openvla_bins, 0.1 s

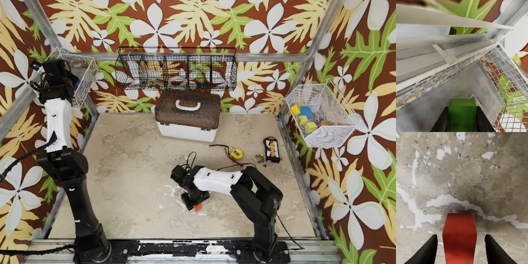R -10 311 869, 0 63 78, 83 -43 34, 58. L -584 -231 859, -51 -40 76, 63 -77 2, 28. Camera 898, 0 -62 -78

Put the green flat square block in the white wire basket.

128 128 128 127 128 128 40 128 127 125 129 127 128 116
